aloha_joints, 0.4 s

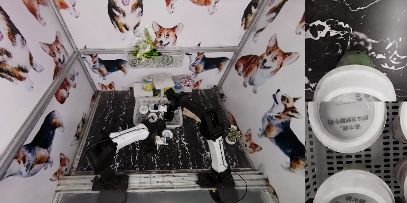R joints 27 127 109 -59 -17 -54, 402 -35 91, 4 36 -93, 99 -10 0, 73. L joints -50 97 66 -56 3 38, 186 63 77, -1 -5 -100, -100 -3 1, 88. Camera -114 58 882, 64 -1 -77, -2 -100 -1
[-0.881, 1.699, 1.159, -0.986, 0.046, 0.655, 0.97, 0.470, 2.219, 1.898, -1.034, -0.296, -0.942, 0.81]

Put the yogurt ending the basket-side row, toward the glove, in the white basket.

[-0.882, 1.698, 1.135, -0.937, 0.048, 0.644, 0.98, 0.487, 2.229, 1.893, -1.015, -0.287, -0.916, 0.76]
